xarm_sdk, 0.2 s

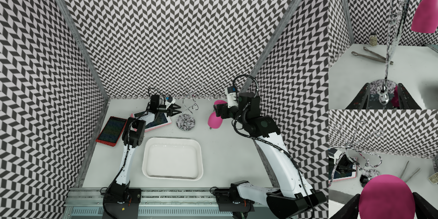R 358 -224 360, 84 16 -52, 19 -98 -1, 74. L 501 -30 148, -5 -100 -4, -100 5 4, 39. Camera -108 69 910, 63 1 -78, 0 -100 -1
right.set_servo_cartesian([358.0, -223.7, 359.8, -179.4, -58.4, 10.2])
right.set_gripper_position(683)
left.set_servo_cartesian([500.5, -30.4, 147.5, 134.2, -86.5, -46.9])
left.set_gripper_position(363)

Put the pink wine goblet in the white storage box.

right.set_servo_cartesian([330.5, -190.2, 351.6, -179.7, -56.9, 17.3])
right.set_gripper_position(578)
left.set_servo_cartesian([501.1, -2.0, 172.0, 175.8, -87.0, -84.0])
left.set_gripper_position(372)
